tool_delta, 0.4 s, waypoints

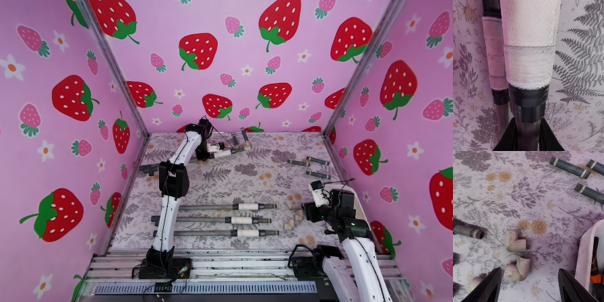R 338 770 344, -14 74 65, 97 -2 23, 63. L -139 816 634, -3 99 15, 25 16 -95, 22. Camera 894, -1 77 64, 100 2 0

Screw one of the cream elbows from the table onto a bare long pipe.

R499490502506503497501 L494526502486498505478
